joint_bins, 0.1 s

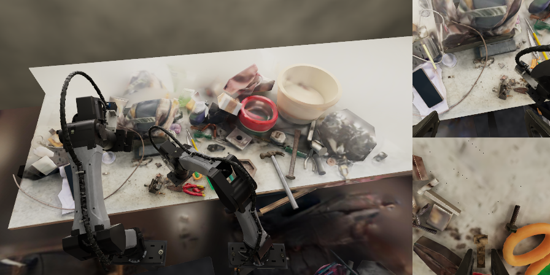R joints 47 119 84 -48 0 2, 282 81 14, 8 9 -99, 71 -71 -1, 22. L joints 13 77 98 -83 5 12, 278 270 307, 49 2 -87, 0 -100 -2, 93. Camera -156 -21 972, 57 0 -82, 2 -100 2

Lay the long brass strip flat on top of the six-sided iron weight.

128 127 132 123 128 128 57 128 128 128 128 128 128 255
